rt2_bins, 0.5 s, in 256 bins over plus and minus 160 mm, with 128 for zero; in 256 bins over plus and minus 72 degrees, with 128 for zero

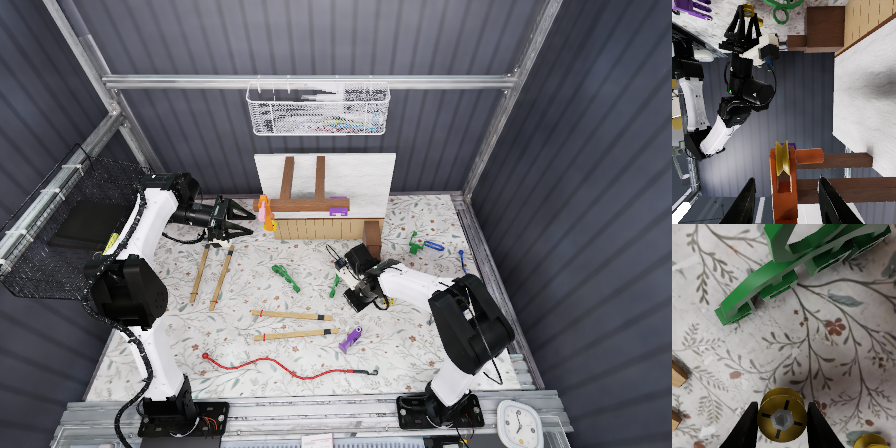R 290 -123 36, 24 19 -95, 62 -78 0, 32. L 375 151 288, 0 -95 -31, 100 -1 3, 40. Camera -131 -53 891, 64 -2 -77, -2 -100 0

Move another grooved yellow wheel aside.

0 128 128 117 128 128 128 255 128 128 128 128 128 128 141
